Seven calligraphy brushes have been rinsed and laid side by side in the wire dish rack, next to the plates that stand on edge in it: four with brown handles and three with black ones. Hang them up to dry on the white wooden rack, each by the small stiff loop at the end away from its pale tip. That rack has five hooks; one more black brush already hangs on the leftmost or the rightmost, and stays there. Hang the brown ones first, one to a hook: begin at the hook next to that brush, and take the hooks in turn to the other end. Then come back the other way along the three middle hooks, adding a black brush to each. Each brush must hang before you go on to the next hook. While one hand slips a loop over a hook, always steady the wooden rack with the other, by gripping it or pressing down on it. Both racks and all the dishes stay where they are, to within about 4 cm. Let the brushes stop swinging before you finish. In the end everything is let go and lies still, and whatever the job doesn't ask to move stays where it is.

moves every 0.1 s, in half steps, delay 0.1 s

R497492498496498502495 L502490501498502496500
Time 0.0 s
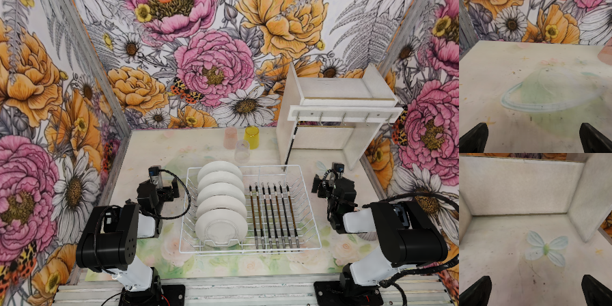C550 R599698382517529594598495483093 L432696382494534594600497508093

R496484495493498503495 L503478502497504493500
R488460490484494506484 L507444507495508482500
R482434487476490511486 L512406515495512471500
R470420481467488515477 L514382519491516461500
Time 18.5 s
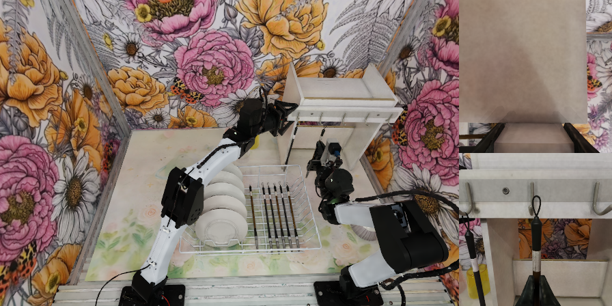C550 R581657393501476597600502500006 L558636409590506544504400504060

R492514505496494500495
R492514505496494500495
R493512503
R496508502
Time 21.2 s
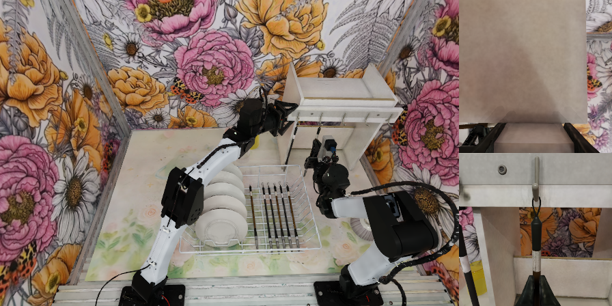C550 R580661398498480598600501502006 L558636409590506544504400504060

R500496500
R500494500
R500494500
R500494500
R500494500
R500496500
hold
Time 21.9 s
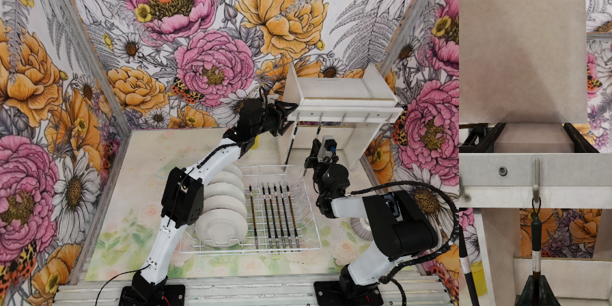C550 R580661398498479598600501502006 L558636409590506544504400504060

hold
hold
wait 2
R500502500500502500514
R500502500500502500512
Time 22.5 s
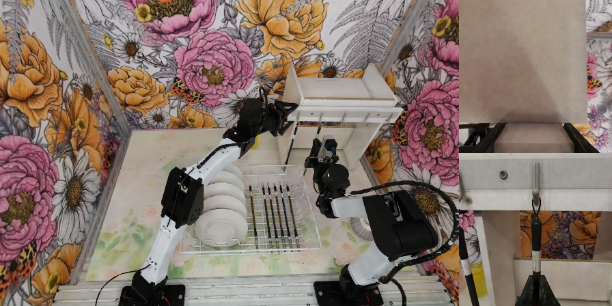C550 R580660398498478598600501502007 L558636409590506544504400504060

R502500501500502500509
hold
hold
hold
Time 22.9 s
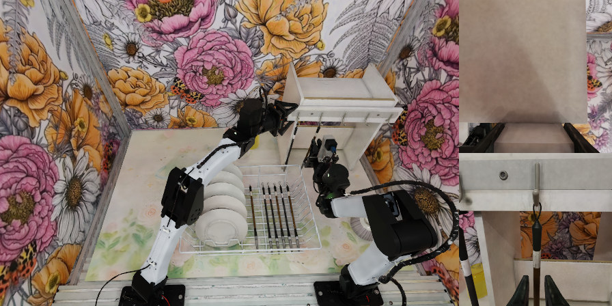C550 R579660398498478597600501502017 L558636409590506544504400504060

R499502487
R500502474
R500508455489500498500
R500512436479500499500
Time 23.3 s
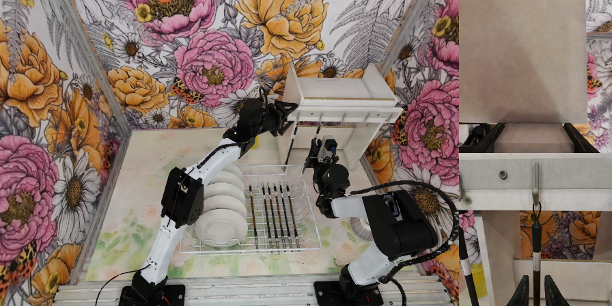C550 R580660397498478598600501502017 L558636409590506544504400504060

R497518437466500498500
R493538448452500498500
R495568459438500497500
R495590464427502496500
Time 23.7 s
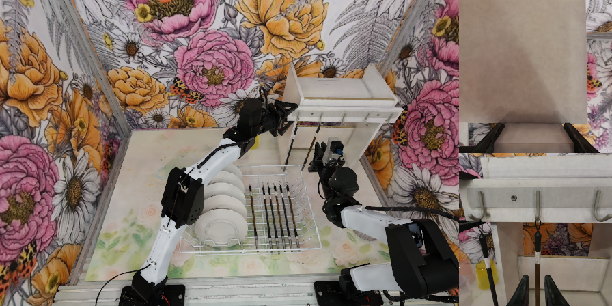C550 R579655388497485599600502503017 L558636409590506544504400504060

R495588464427502496500
R495578459429502496500
R497576453429502496500
R499576450429502496500
